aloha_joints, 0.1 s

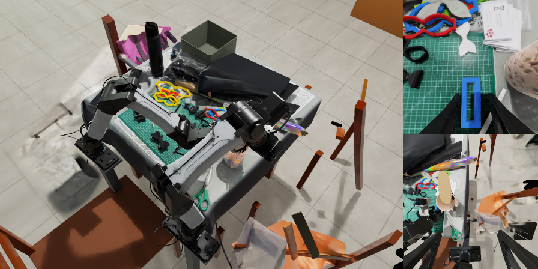R joints -14 77 98 -84 -7 -10, 273 -305 310, 47 1 -88, -2 -100 -2, 95. L joints -58 119 74 -22 -26 -46, 309 -82 20, 57 -6 -82, -10 -99 1, 52. Camera -228 -502 1060, 44 38 -81, 66 -75 0
[-1.005, 2.071, 1.288, -0.376, -0.462, -0.807, 0.55, -0.239, 1.340, 1.713, -1.475, -0.114, -0.182, 1.00]

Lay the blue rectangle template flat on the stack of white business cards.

[-0.998, 2.069, 1.272, -0.368, -0.439, -0.792, 0.55, -0.239, 1.340, 1.713, -1.475, -0.114, -0.182, 1.00]
